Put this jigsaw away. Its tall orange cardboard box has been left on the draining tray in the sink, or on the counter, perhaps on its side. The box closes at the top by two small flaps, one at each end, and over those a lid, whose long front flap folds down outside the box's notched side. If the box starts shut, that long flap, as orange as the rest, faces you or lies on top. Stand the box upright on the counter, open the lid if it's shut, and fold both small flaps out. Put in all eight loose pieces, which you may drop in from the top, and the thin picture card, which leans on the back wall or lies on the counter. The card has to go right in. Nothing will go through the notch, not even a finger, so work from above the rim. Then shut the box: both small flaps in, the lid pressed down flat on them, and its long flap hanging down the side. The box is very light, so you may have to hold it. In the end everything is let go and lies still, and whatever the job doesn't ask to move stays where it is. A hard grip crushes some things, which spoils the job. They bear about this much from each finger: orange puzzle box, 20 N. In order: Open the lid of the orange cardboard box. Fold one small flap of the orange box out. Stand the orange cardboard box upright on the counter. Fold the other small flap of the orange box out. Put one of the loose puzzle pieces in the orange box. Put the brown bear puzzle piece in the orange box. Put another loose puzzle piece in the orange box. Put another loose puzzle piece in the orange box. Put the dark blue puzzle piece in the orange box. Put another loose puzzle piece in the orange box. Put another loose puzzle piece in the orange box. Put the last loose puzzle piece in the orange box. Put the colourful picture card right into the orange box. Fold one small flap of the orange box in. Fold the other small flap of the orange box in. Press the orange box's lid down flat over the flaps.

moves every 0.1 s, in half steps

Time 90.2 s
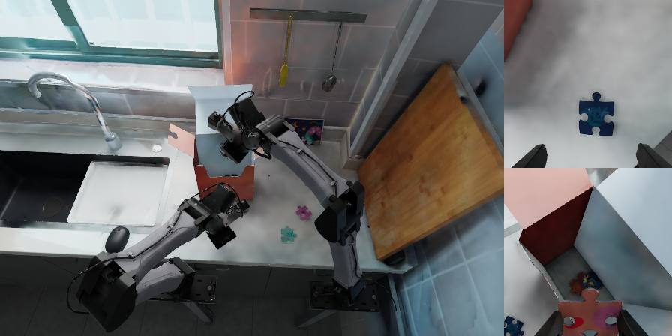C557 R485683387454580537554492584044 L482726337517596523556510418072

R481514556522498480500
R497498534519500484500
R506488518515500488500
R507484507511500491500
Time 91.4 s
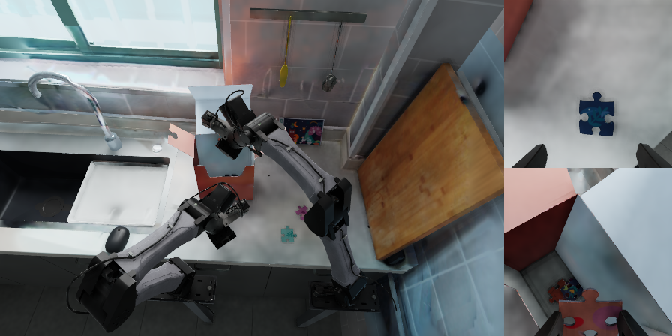C557 R484684393460580545552480583044 L482726337517596523556510418072

hold
hold
R500498500500500500534 L502522498493498507500
R500498500498500500534 L502542498483494512500
R500488496493492509521 L504560500477492514500
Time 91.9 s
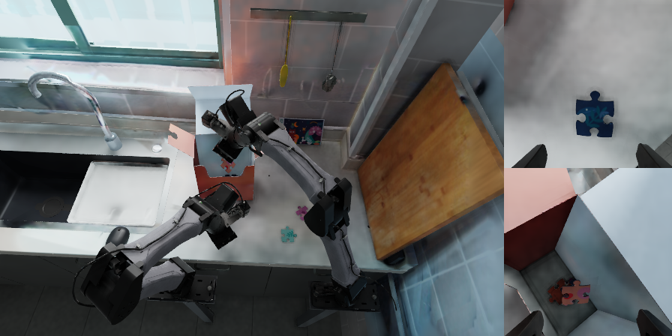C557 R484684393460580545552480583077 L482729337513597519556508418072

R497484494488484517500 L506564501477490514500
R505468489479468532500 L508550501483492512500
R515450486474456545500 L508538501485494510500
R535418485477446556500 L506522503491496507500
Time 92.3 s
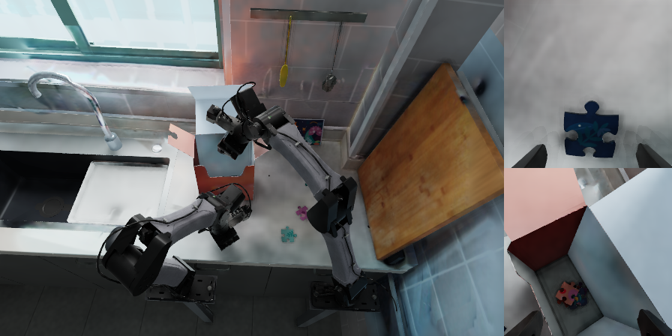C557 R486679393445577533544492590078 L481740336503600505559502419072

R544394476484440566500 L506512503492498505500
R563376464497438569500 L511504507
R580356452509438573500 L511500507496500502500
R601344444525444572500 L511502507496500502500
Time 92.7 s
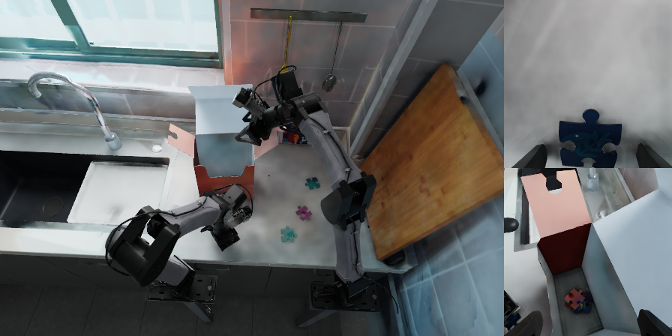C557 R499668396421559517525505597078 L481742336500600501559501419072

R613348439537450569500 L509504505494500503500
R623374440550460557500 L506502501
R629396445561468550500 L506502499
R634444449570482533500 L506502499
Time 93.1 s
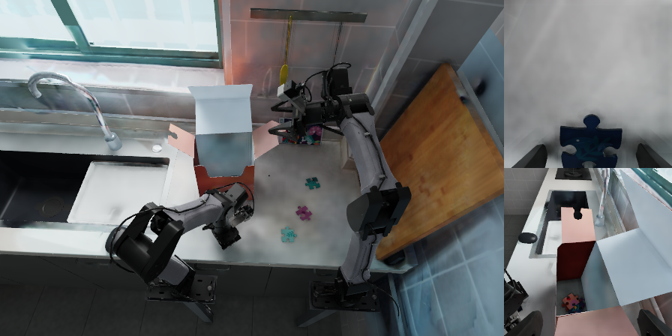C557 R521654391408536516514491599078 L482742336499600500559500419072

R634480453574492519500 L504502500
R616532458568502497500 L504502500
R597564468563508482500 L504502500
R574598481547510467500 L506502499
